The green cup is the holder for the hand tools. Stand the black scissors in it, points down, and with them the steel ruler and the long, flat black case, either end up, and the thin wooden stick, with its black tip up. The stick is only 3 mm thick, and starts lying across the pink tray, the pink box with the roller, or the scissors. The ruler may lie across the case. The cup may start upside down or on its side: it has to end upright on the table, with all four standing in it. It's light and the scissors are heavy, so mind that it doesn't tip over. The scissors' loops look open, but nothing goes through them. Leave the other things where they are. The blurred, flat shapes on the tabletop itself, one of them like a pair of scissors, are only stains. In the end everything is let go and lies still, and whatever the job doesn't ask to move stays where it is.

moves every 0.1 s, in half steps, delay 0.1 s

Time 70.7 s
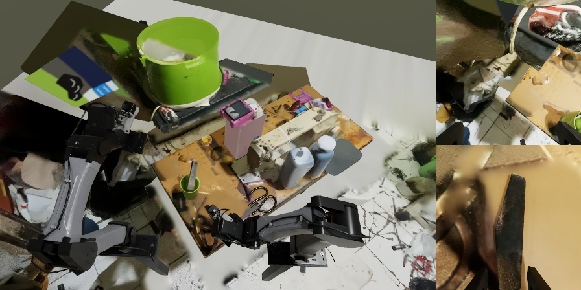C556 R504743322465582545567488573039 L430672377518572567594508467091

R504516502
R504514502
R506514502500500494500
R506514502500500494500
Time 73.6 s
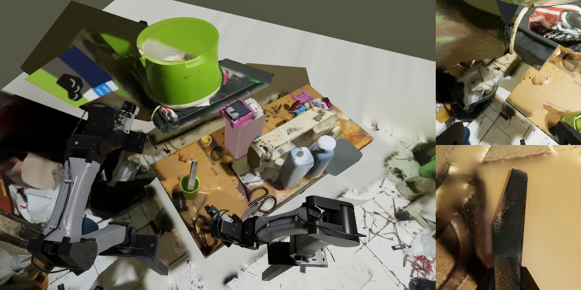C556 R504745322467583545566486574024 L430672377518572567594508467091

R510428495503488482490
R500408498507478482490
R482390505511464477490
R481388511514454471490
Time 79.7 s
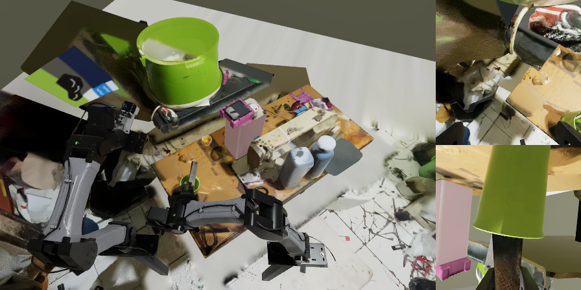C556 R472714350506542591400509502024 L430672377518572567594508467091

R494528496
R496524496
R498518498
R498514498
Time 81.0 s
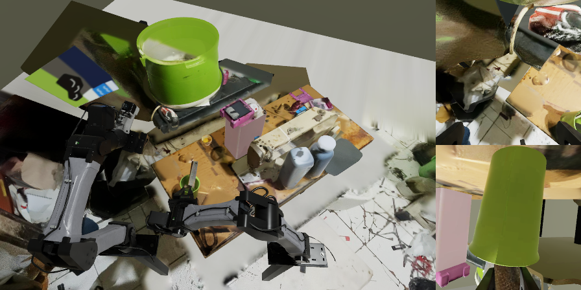C556 R472719350506541591400509502024 L430672377518572567594508467091

R498498500500500500513
hold
hold
hold
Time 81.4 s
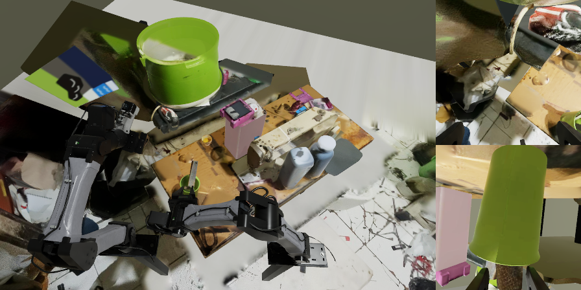C556 R472719350506541591400509502037 L430672377518572567594508467091

hold
hold
hold
hold
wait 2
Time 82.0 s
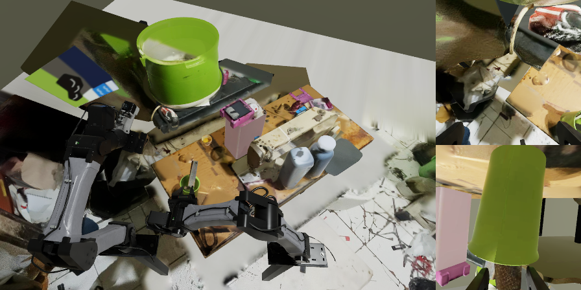C556 R471719350506541591400509502037 L430672377518572567594508467091

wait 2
R506496496498500496500
R510488491498502494500
R513474481496502494500
R517464473494504494500
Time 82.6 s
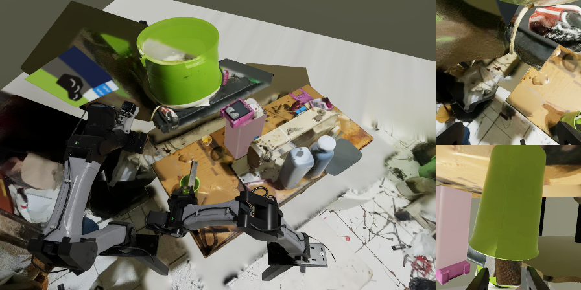C556 R471717349506541591400509503037 L430672377518572567594508467091

R528464462486508501500
R540466456480514505500
R560488453467522514500
R573500452457530520500
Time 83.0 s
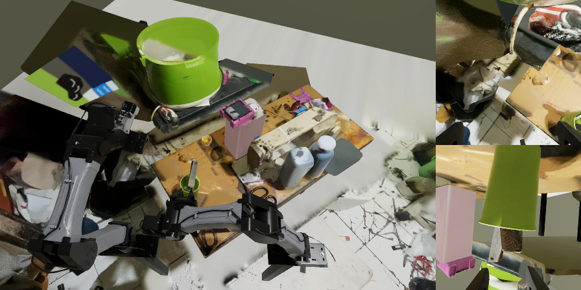C556 R472712344508545589400507505037 L430672377518572567594508467091

R592516457446538529500
R604518460440544537500
R618524467438548539500
R623532477436550538500
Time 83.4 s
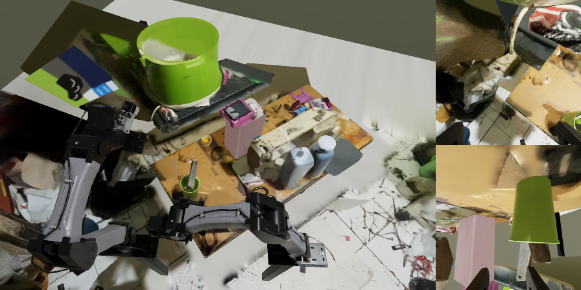C556 R482716337513565574402497520037 L430672377518572567594508467091

R621542481436550538500
R609546478436548542500
R601546474436546546506
R593542473437546548506
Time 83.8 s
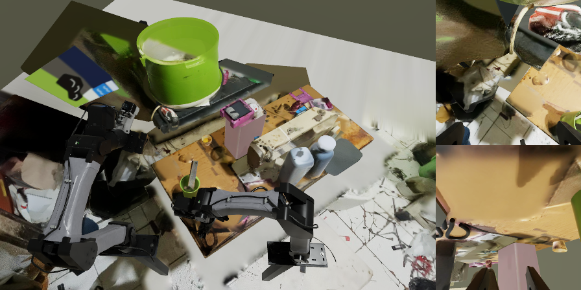C556 R504722337520585548411494546038 L430672377518572567594508467091

R591542475438544547508
R589540475440542547505
R577536476448536543508
R563530477456528538506
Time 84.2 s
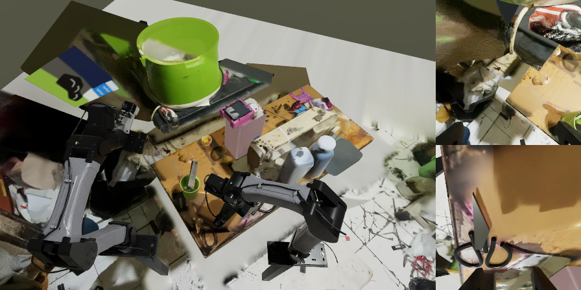C556 R523729337514597519429496571048 L430672377518572567594508467091

R539522480470518532500
R529516484479512525500
R509508485487504521500
R499502486491500517500
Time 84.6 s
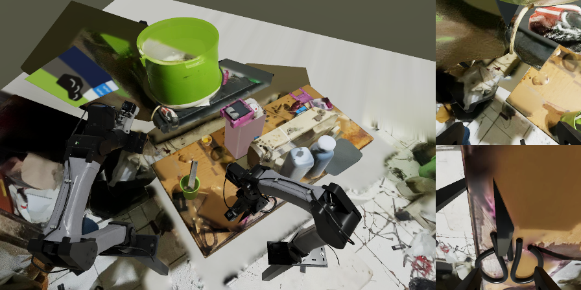C556 R532732336507600504441501580052 L430672377518572567594508467091

R491500486495498514500
R493498486495498514500
R495498488497498514500
R495498488497498512500
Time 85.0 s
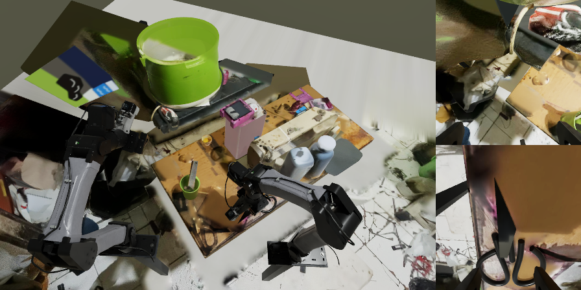C556 R532733336505600502441501581052 L430672377518572567594508467091

R495498490497498510500
R496500494498498506500
R498502496
hold
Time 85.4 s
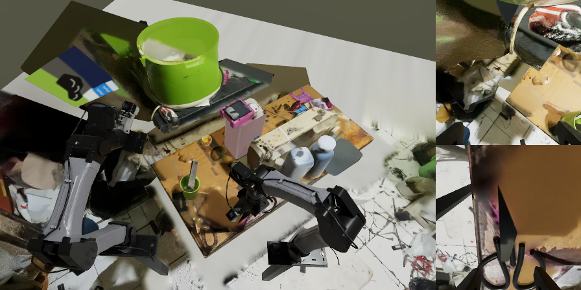C556 R532732335500600501440500580052 L430672377518572567594508467091

hold
hold
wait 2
R498508504502500502500
R494514508504502504500
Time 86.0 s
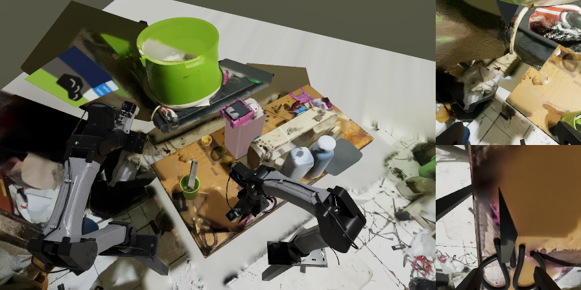C556 R531733334500600501440499580052 L430672377518572567594508467091

R492532508
R490544509
R492554506
R492560504
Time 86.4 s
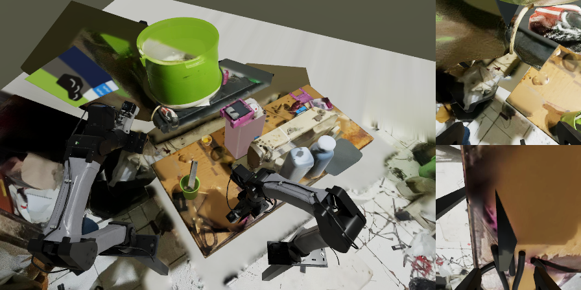C556 R531737335498600502440497580052 L430672377518572567594508467091

R496554502498502498500
R496546502
R496532502498502498500
R500524498
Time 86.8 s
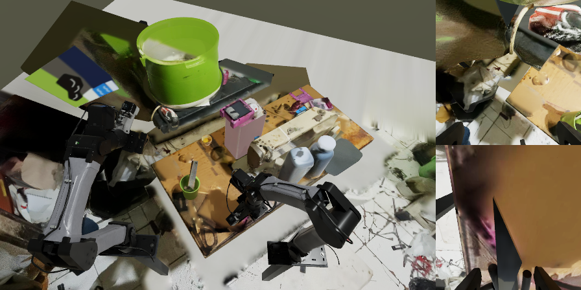C556 R531744334498600502440497580052 L430672377518572567594508467091

R502518498
R502514496496502496500
R502512498496502496500
R502512498496502496500
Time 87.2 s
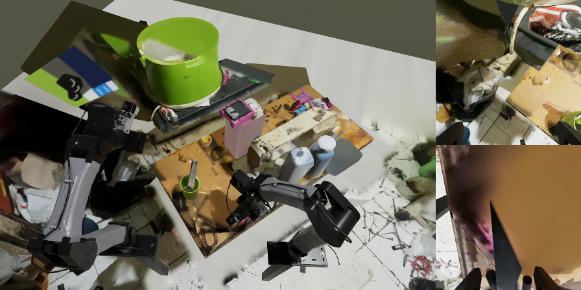C556 R531745335498600503440496580052 L430672377518572567594508467091

R502512498496502496500
R502512496496502496500
R502508498
hold
hold
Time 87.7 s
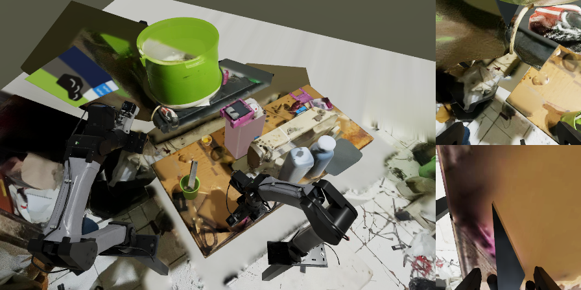C556 R532746334499600501440499580052 L430672377518572567594508467091

R498500500500500498460
R498500500500500500460
R498500500500500500467
R500500498498500498483
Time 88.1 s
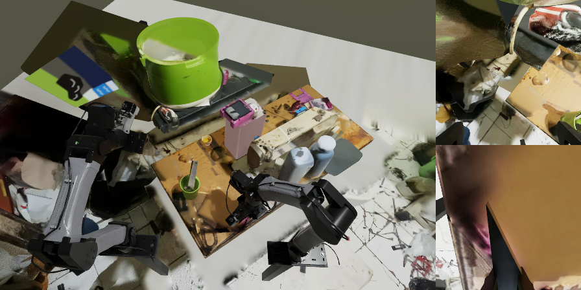C556 R531746334499600501440498580018 L430672377518572567594508467091

R500500498498500498484
R500500498498500498484
hold
hold
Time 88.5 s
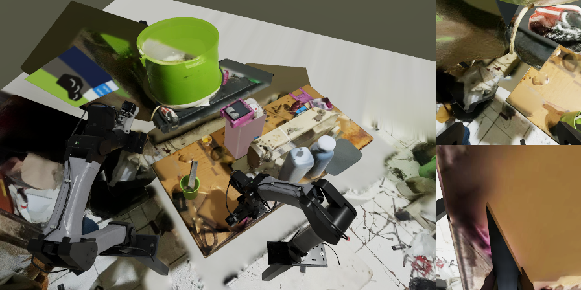C556 R531746334499600501441499580018 L430672377518572567594508467091

hold
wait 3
R506492496 L516502491500510496500
R512484491498500496490 L529502484498522492500
R513464489498500494490 L552502471493540484500
